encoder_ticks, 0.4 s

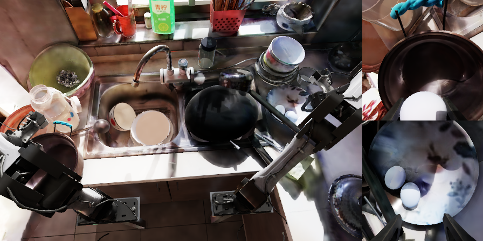R joints -52 133 123 -84 -19 -61, 315 -535 95, 22 28 -93, 17 -96 -24, 59. L joints 56 86 75 -75 13 86, 179 437 156, 22 -7 -97, -50 -86 -5, 52. Camera -109 -16 859, 46 -3 -89, -6 -100 0
1460,3560,3447,1089,1827,1353,59,2685,3027,2906,1197,2201,3032,52

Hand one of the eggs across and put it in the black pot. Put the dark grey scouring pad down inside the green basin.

1465,3568,3443,1040,1838,1348,57,2689,3030,2896,1170,2192,3030,44
